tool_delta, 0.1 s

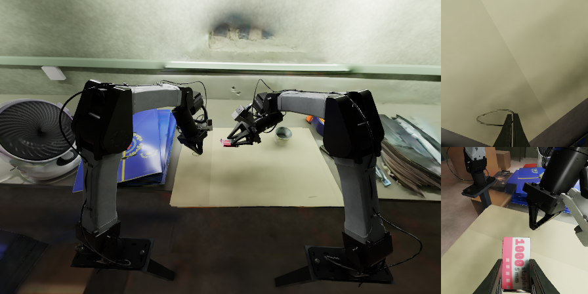R 42 452 435, -87 38 -32, -33 2 94, 31. L -83 518 436, 29 94 -20, 81 -35 -46, 4. Camera 582, 0 75 67, 100 0 0

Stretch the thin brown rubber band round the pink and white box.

R505499500501505499490 L504525463482509527496
